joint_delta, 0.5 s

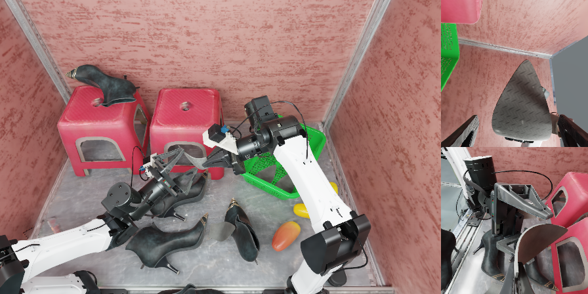R joints 21 95 105 -72 -61 -63, 269 -40 344, -10 89 -44, 99 14 8, 2. L joints -44 73 34 54 4 -105, 289 18 319, 66 -71 23, 2 33 94, 89. Camera -121 -69 891, 63 -1 -78, 0 -100 1

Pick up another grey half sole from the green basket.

R500500500500500500498 L499509497529498496499
